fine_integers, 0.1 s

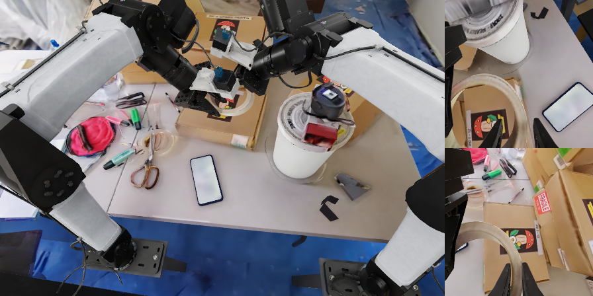R 395 41 257, 38 63 -68, 93 -25 29, 14. L 316 75 240, 1 -61 -79, -90 34 -27, 35. Camera -26 11 621, 51 10 -85, 10 -99 -5
39534,4107,25697,-20137,-17529,-11094,1432,31620,7475,24033,14389,-22778,7818,3545

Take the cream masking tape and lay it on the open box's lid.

39982,4318,26675,-20315,-16902,-11383,916,31791,8604,26305,14833,-22564,7719,3566
